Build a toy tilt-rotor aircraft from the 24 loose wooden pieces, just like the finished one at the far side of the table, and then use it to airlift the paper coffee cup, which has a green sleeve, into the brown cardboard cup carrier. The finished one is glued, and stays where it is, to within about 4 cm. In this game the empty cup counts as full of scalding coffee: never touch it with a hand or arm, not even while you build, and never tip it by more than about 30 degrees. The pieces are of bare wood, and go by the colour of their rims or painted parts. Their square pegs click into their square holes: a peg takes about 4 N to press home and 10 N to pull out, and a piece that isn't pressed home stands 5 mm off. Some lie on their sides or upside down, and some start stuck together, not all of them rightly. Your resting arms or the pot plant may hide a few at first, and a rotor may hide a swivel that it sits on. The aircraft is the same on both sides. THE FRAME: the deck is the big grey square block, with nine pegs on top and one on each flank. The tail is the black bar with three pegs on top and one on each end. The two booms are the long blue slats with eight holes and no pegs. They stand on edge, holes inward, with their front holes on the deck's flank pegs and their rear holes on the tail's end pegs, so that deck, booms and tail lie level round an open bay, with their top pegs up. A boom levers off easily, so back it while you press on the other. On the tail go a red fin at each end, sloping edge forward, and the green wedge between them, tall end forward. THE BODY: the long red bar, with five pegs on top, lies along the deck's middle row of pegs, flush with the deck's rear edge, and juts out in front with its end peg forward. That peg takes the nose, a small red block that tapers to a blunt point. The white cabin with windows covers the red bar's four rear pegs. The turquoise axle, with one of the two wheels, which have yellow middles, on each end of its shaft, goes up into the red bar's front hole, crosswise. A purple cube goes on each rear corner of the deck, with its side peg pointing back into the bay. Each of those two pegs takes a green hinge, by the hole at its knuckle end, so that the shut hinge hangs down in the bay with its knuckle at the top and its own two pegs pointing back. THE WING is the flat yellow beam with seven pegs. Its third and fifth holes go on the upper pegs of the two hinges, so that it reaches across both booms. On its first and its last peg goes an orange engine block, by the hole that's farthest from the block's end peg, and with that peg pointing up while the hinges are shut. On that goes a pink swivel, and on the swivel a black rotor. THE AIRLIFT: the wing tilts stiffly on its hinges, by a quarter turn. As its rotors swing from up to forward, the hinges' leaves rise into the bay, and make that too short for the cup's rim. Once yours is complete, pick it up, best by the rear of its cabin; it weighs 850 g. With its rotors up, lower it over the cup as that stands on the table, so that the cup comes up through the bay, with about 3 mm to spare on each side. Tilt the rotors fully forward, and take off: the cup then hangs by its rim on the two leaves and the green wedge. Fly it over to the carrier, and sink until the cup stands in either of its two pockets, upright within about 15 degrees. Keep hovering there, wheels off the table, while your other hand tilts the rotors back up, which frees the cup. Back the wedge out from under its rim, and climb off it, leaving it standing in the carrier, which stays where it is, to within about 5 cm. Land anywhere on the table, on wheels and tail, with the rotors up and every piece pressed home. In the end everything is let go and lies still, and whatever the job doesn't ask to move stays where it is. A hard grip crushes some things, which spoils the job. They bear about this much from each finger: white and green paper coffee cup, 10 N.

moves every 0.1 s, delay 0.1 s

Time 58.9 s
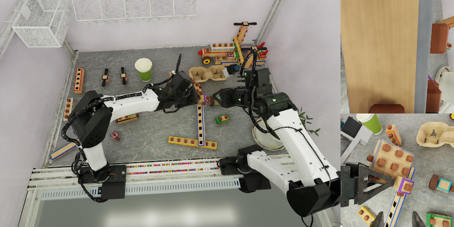C562 R545657354450567555586532539033 L526680364561567542576435493043

L499442520504481463490
L498441518504482463490
L498440518505484464490
L499439518507486467490
L500438518508488470490
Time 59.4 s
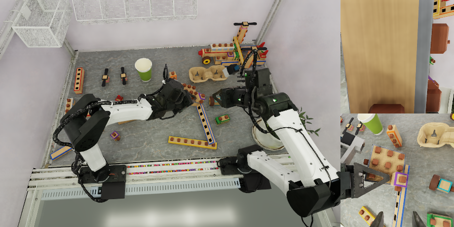C562 R545657354450567555586532539033 L522681363566556550559420513043

L499438517508489471490
L497439516508490472490
L496441515508491473490
L499442515509493476490
L502442515511494480490
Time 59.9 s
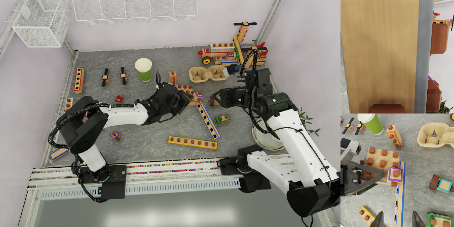C562 R545657354450567555586532539033 L520680364569549554544413522043

L504442515512496482490
L503444514513496484490
L503445513513497485490
L503446513512497485490
L503450512511498486490
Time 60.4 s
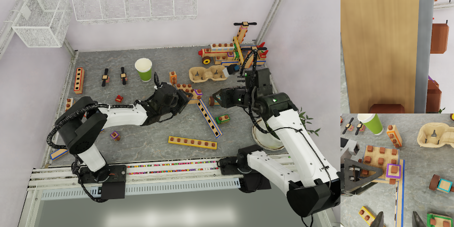C562 R545657354450567555586532539033 L520674365570542558538410519043

L503462511509498489490
L504476508507499493490
L504486504504500495490
L504491502503500497490
L503495501
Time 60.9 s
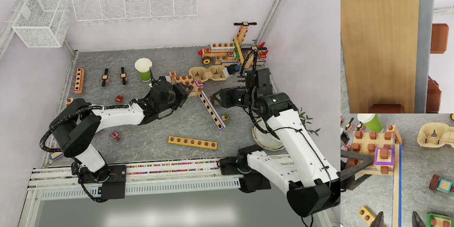C562 R545657354450567555586532539033 L520666367572532561530406514043

L503498501
L502500500
L502501500
L502501500
L502501500
L502501500
hold
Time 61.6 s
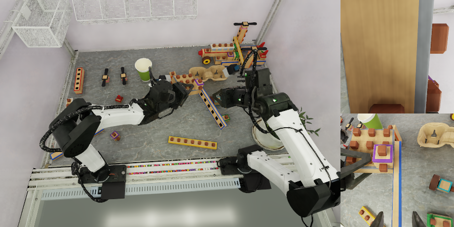C562 R545657354450567555586532539033 L521665368572531562529405513043

L501502500
L500504500
L500504500
L500504500
L500504500
L500503500
L500502500
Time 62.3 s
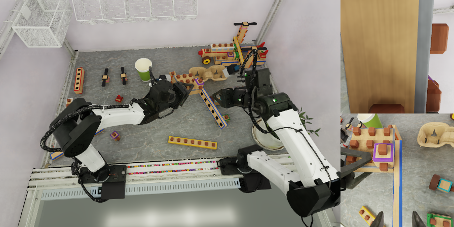C562 R545657354450567555586532539033 L521666368572531562530405513043

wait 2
R497504504
R494507507
R491511512
R489511517
R489510520503502501500
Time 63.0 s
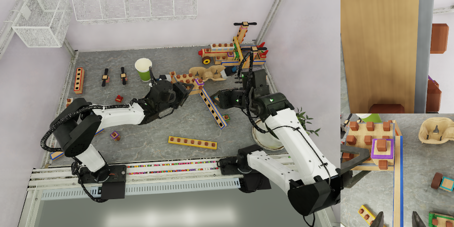C562 R543662355450569552586533539033 L521666368572531562530405513043

R489509521504502501500
R488507522504502501500
R488507523504502501500
R488507523504502501500
R489506521505502501500
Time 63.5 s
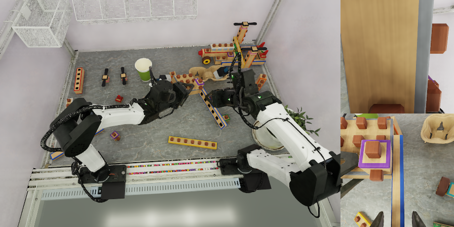C562 R539668359450570552586533538033 L521666368572531562530405513043

R491503518505502501500
R492501516505501501500
R493500515505501501500
R493501514504501501500
R494502513503501500500
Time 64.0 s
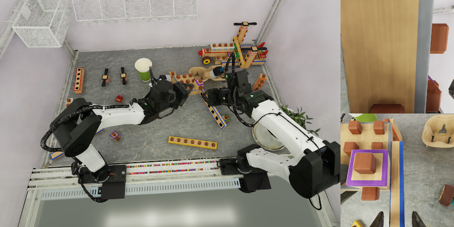C562 R536671363450569553586533538033 L521666368572531562530406513043

R494501511503501500500
R494501511503501500500
R494501510503501501500
R496500509503501501500
R497499508
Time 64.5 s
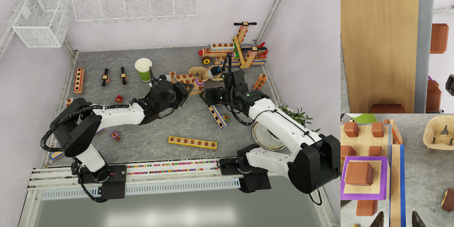C562 R535673365450568553586533538033 L521666368572531562530406513043

R497498507
R498498507
R498498506
R498499505
R498499504
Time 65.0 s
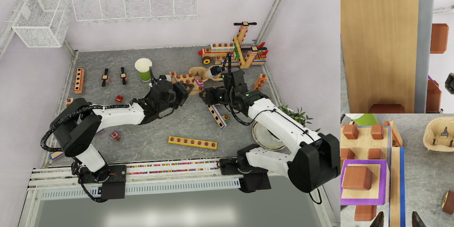C562 R534672366450567555586533538033 L521666368572531562530406513043

R499499503
R500499502
hold
hold
hold
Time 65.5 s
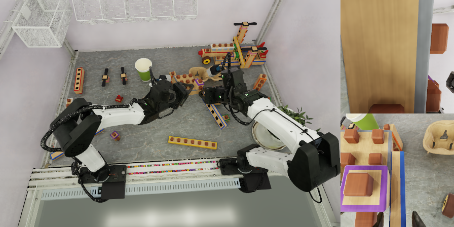C562 R534672366450567556586532539033 L521666368572531562530406513043

R500500500500500500467
R500500500500500499467
R500500500500500499486
R500500500500500499485
R500500500500500500485
hold
L500500500500500500515
L499500500500500500515
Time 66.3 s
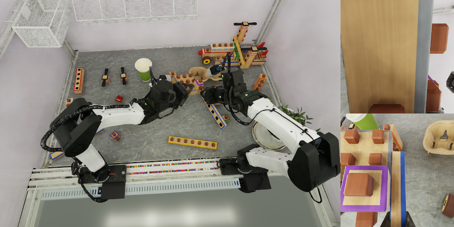C562 R534672366450567556586532538015 L521666368572531562530406513043

L499500500500500500514
R499497500 L499504499
R499497500 L499504499
R499497500 L499504499
R499498500 L499504499
R499498500 L499503499
R499497500 L499504499
R499498500 L499503499
R499497500 L499503499
R499498500 L499503499
R499498500 L499503499
R499498500 L499503499
R499498500 L499503499
R499498500 L499503499
R499498500 L499503499
R499498500 L499503499
R499498500 L499503499
R499498501 L499503499
R499498501 L499502499
R499497501 L499502499
R500497501
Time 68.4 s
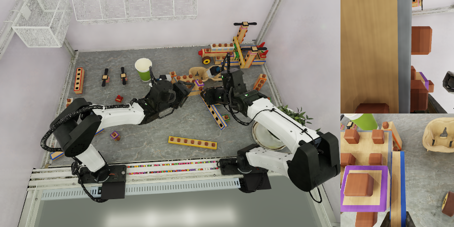C562 R534673366451568555587532538015 L521666368572531562530405513057

R500497501
R500497501
R500498501
R500498502
R500498501
R500499501 L493497494
R500500500 L487494487
L476488481
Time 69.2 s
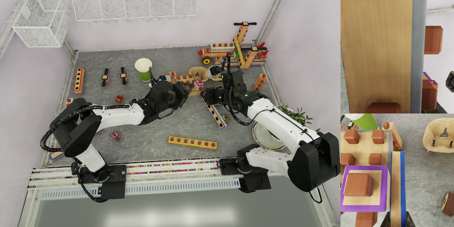C562 R534673366451567555587532538015 L518666365572532562530406513057

L468481479
L469485481
L468494497497496504500
R501502500 L467503513494492507500
R501504500 L463508525492489509500
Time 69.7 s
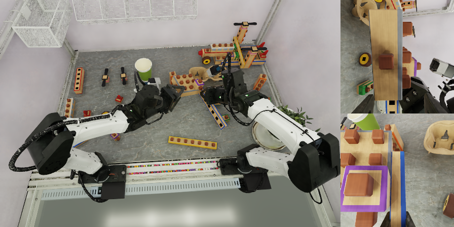C562 R534672366450566555586533539015 L506660362569532565530406514057

R501503500 L462508528491488509500
R501502500 L465503529491489508500
R501502501 L466498530492489507500
R495504505500496497490 L465498528492489507500
R488507509501491495490 L464500525491489507500
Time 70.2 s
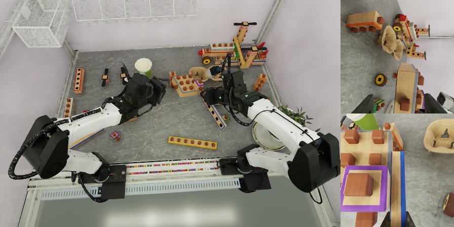C562 R534674366450567554586532539015 L490662374554543572534410528057

R482509513502487494490 L462502523490489507500
R476507516504483494490 L461502522489489506500
R471499520507480495490 L459502520489489506500
R473493519508482497490 L468504514490491505500
R470496519509479497490 L482506506492495504500
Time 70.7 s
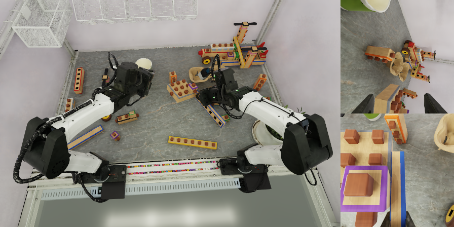C562 R528681370449572546581523554015 L475661382540552576533415541057

R467502518509477497490 L494507500493499503500
R463509519509474496490 L498505499495500502500
R461514518508473496490 L499502501496500501500
R461515516509472497490 L499501502497500501500
R461515516510472498490 L499500502
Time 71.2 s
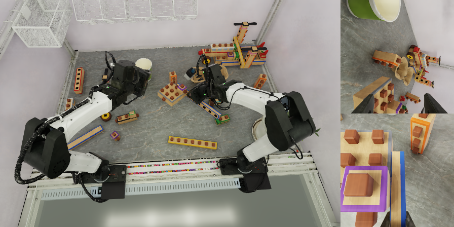C562 R518689376444574537566513574015 L474662382539555574534417544057

R462518513510472499490 L499500502
R464518511509473499490 L499502501
R470512507507478500490 L500503500
R475510504505482501490
R479509502504485502490
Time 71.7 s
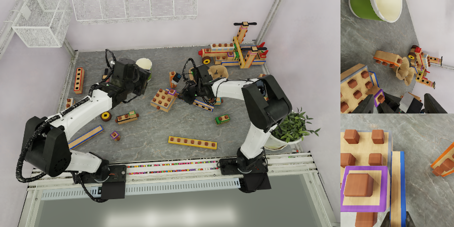C562 R508698380439574528544503590015 L474663382538557573534418546057

R481511501502486502490
R483511500501488502490 L500498501
R484509499500490502490
R486507498499492503490
R488506498499493503490
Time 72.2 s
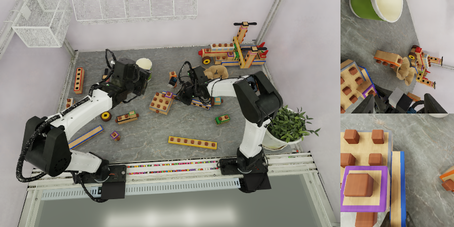C562 R504703381437573525535498594015 L474663382538557573534418546057

R490507497498495503490
R491508497497496503490
R492508495497496503490
R493507494496496502490
R494506493495496502490
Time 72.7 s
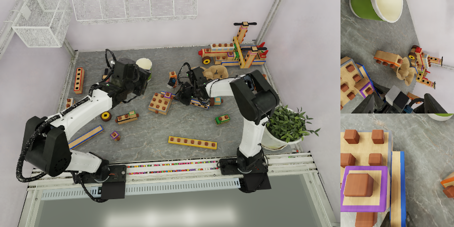C562 R503704382435572526533496594015 L474663382538557573534418546057

R494506492495496502490
R494506491495496502490
R495506492495497502490
R495505493495497501490
R497503495496498501490
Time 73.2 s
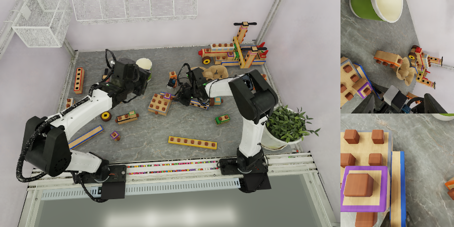C562 R502706381434572522531499595015 L474663382538557573534418546057

R498500497
R499499499
hold
hold
hold
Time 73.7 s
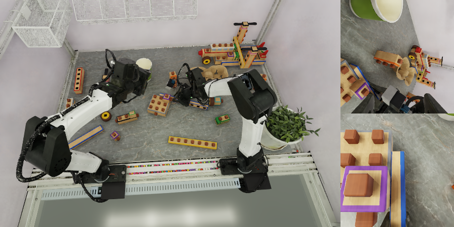C562 R502706380433572521530501595015 L474663382538557573534418546057

hold
hold
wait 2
R500503501
R500506501
R500507501
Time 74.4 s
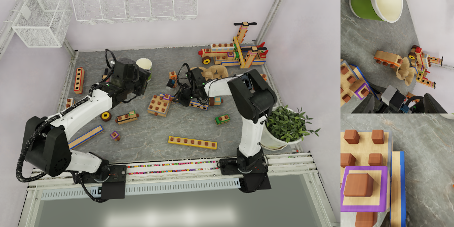C562 R502707380434572520530502595015 L474663382538557573534418546057

R500506502
R499504502
R501505502
R502506503501502500490
R502507502
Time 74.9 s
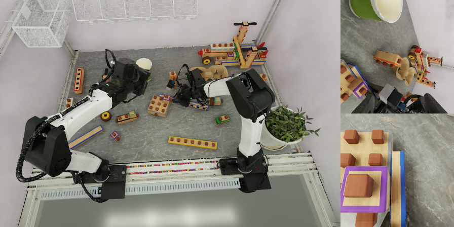C562 R501708380433572520530501595015 L474662382539556573534418546057

R503508501
R503508500
R504507500
R504507500
R504507500
R504507500
R504507500
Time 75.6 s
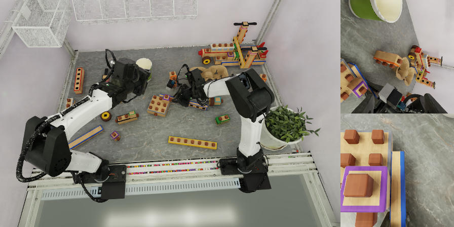C562 R501708381433571521530501595015 L474662382539556573534418546057

R504507499
R504507499
R504507499
R503503499499500499515
R502500501500500499515
